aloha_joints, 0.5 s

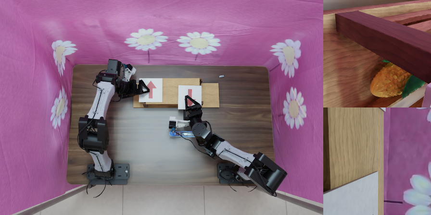R joints 51 84 28 37 29 -74, 305 -56 138, 89 34 -29, 32 0 95, 95. L joints -7 115 85 -57 40 -9, 369 157 87, -3 -64 -77, 3 -77 64, 95. Camera 82 57 1314, 17 0 -99, 0 -100 0
[-0.124, 2.006, 1.488, -1.000, 0.696, -0.159, 1.00, 0.898, 1.471, 0.486, 0.639, 0.508, -1.286, 1.00]

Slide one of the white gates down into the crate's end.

[-0.114, 1.981, 1.524, -1.044, 0.731, -0.137, 1.00, 0.898, 1.471, 0.486, 0.639, 0.508, -1.286, 1.00]
